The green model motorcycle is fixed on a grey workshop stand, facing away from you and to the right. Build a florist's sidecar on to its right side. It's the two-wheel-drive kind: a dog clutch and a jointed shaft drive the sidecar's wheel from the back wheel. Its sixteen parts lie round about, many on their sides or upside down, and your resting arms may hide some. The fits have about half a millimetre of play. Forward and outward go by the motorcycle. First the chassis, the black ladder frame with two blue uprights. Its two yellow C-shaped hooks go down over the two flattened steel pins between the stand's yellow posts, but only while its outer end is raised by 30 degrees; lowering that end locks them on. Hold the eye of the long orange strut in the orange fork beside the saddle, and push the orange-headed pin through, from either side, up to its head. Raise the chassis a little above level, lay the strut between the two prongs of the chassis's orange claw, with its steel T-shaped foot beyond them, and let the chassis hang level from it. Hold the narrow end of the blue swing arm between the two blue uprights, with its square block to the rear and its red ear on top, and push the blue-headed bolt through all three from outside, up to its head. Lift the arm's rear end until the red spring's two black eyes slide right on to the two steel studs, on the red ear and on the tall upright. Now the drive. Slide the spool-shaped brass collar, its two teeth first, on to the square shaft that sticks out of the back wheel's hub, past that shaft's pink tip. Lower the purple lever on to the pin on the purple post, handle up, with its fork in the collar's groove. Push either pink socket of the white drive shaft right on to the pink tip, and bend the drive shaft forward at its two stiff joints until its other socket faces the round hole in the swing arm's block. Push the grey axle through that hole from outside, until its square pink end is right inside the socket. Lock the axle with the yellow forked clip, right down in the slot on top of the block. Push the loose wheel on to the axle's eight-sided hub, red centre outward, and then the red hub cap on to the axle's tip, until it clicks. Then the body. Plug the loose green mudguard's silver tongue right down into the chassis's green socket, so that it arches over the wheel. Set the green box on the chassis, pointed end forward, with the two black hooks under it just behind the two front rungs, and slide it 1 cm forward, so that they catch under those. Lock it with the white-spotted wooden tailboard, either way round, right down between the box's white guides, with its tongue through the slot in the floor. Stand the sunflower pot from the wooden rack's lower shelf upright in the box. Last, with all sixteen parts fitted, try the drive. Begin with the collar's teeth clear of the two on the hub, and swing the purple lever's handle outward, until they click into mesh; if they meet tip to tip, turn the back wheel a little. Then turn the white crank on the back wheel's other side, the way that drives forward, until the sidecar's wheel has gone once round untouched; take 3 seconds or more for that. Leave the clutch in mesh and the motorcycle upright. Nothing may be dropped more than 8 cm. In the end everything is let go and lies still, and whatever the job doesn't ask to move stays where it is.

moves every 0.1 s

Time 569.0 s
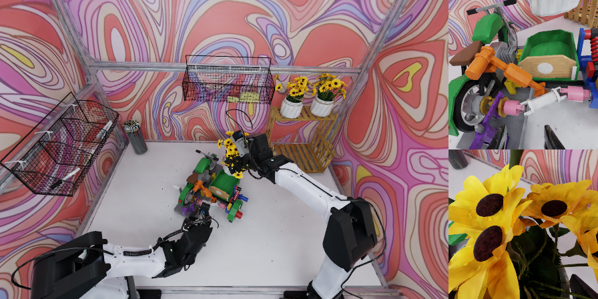C546 R512658385456561566584501554084 L484682341518531593593524474033

R490527495500498498490
R490524493499498498490
R489520491499499498490
R489516490
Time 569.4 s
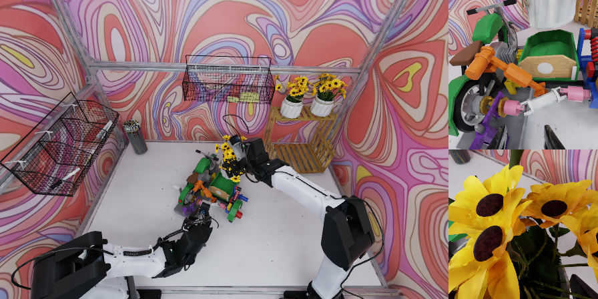C546 R510662384455561565583501556084 L484682341518531593593524474033

R489514490
R492514492
R494513492
R495514492499500498490
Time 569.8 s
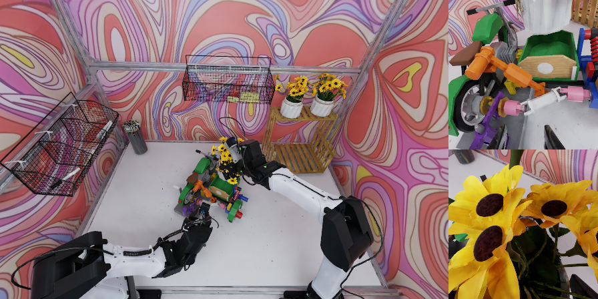C546 R507663382455561565583501556084 L484682341518531593593524474033

R494516491498499497490
R495514492498499497490
R497513493
R499513494
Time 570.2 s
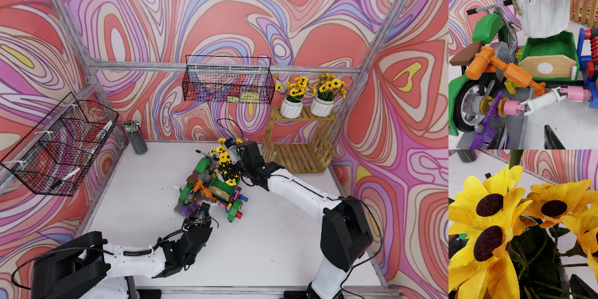C546 R506663381454561565582501557084 L484682341518531593593524474033

R500513495
R500513495
R499513495
R500513495
R500510497
